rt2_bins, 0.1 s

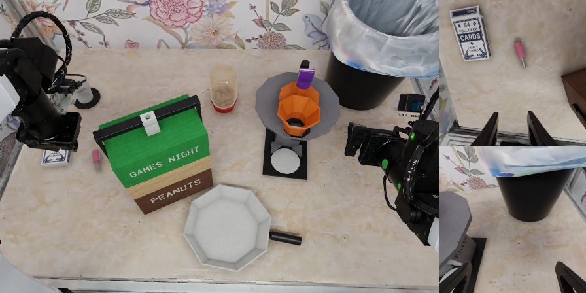R 372 -305 157, 89 -1 -45, -6 -99 -10, 95. L 326 345 155, 7 11 -99, 1 -99 -11, 34. Camera 3 -1 710, 51 3 -86, 3 -100 -2

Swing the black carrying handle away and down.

0 128 128 128 128 128 128 0 119 126 136 134 120 118 165
